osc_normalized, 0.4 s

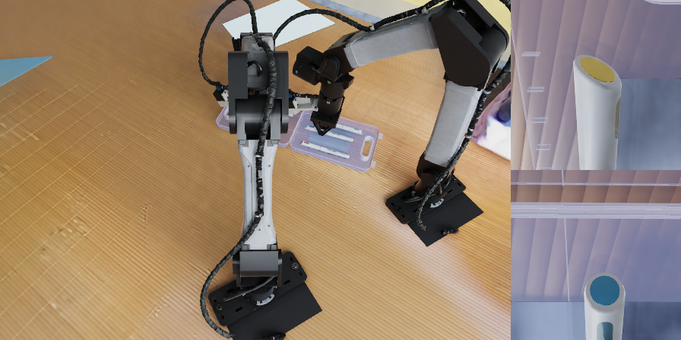R 280 -120 24, 2 -1 -100, 65 -76 2, 13. L 381 29 31, 2 -1 -100, 64 -77 2, 12. Camera -178 332 720, 50 -27 -82, -47 -88 0

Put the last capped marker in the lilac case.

[0.000, -0.004, 0.073, -0.003, -0.011, -0.001, 0.51, -0.002, 0.001, 0.070, 0.001, 0.001, -0.001, 0.51]
